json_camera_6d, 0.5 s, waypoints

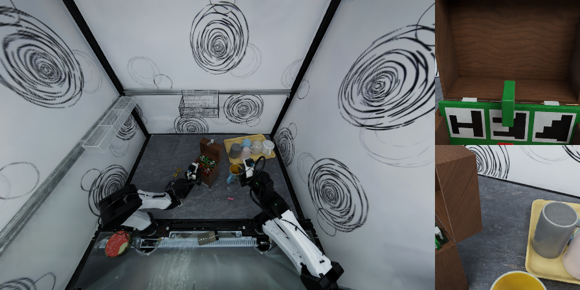R 131 126 718, -37 -48 80, 92 -29 25, 30. L -104 141 809, 46 -64 61, 89 36 -29, 9. Camera 892, 1 -64 -77
{"right": {"position": [0.131, 0.126, 0.718], "rotation": [-0.111, -0.830, -0.546, 0.924, -0.289, 0.252], "gripper": 0.030}, "left": {"position": [-0.104, 0.141, 0.809], "rotation": [0.036, -0.677, -0.735, 0.888, 0.359, -0.287], "gripper": 0.009}}

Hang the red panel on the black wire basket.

{"right": {"position": [0.131, 0.126, 0.718], "rotation": [-0.111, -0.830, -0.546, 0.924, -0.289, 0.252], "gripper": 0.030}, "left": {"position": [-0.103, 0.098, 0.754], "rotation": [0.039, -0.682, -0.730, 0.885, 0.363, -0.293], "gripper": 0.004}}
